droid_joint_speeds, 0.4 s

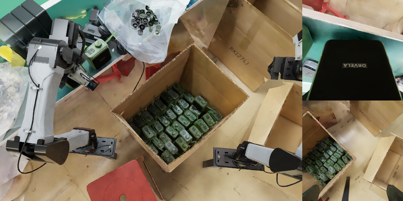R joints -12 76 99 -85 -5 -12, 267 -362 876, 47 -2 -88, 0 -100 2, 92. L joints -2 72 88 -90 -21 119, 223 370 839, 28 35 -90, -87 49 -7, 89. Camera -99 47 1487, 34 3 -94, 9 -100 0

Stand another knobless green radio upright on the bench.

[0.00, 0.00, 0.00, 0.00, 0.00, 0.00, 0.00, 0.00, -0.01, -0.01, 0.00, 0.00, 0.00, 0.24]
